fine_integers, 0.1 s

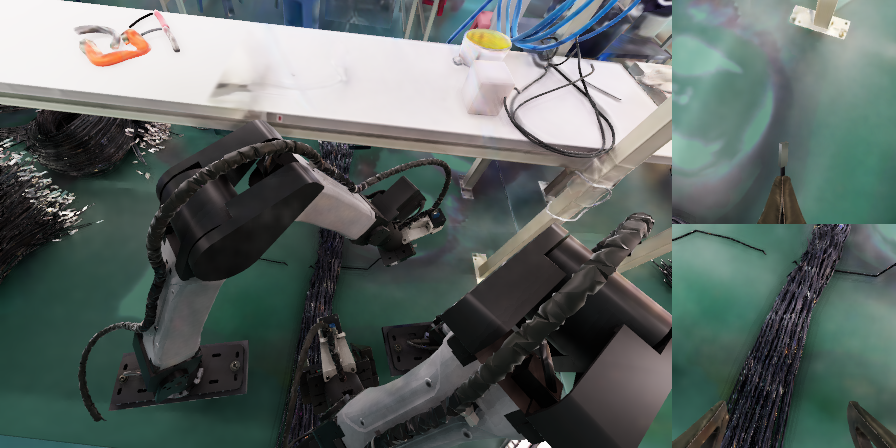R 3 -22 138, 63 11 -77, 17 -99 -1, 86. L 213 -211 140, 13 -56 -82, -98 -17 -4, 2. Camera -76 11 714, 53 -11 -84, -11 -99 6
292,-2238,13841,-28891,-2390,-10368,8597,21347,-21107,13980,20474,-17470,6915,187

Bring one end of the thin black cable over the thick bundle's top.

292,-2236,13843,-28884,-2399,-10393,8598,25837,-16775,17186,23739,-13043,9461,0
